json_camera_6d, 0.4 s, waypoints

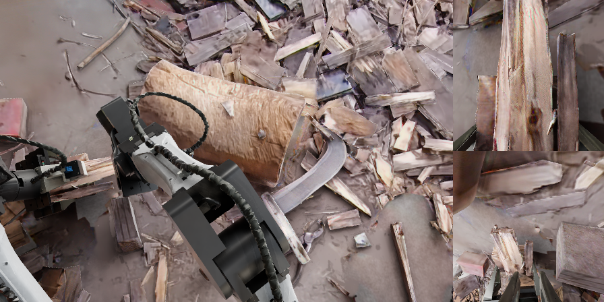R -197 48 937, -37 24 90, 26 95 -15, 23. L -342 61 1003, 42 -3 91, 28 96 -10, 89. Camera 990, 0 -41 -91
{"right": {"position": [-0.197, 0.048, 0.937], "rotation": [0.893, -0.179, 0.413, 0.261, 0.954, -0.150], "gripper": 0.023}, "left": {"position": [-0.342, 0.061, 1.003], "rotation": [0.865, -0.295, -0.405, 0.280, 0.955, -0.097], "gripper": 0.089}}

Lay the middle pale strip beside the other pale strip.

{"right": {"position": [-0.221, 0.065, 0.956], "rotation": [0.876, -0.180, 0.448, 0.281, 0.945, -0.168], "gripper": 0.024}, "left": {"position": [-0.343, 0.056, 0.990], "rotation": [0.865, -0.294, -0.407, 0.282, 0.955, -0.093], "gripper": 0.078}}
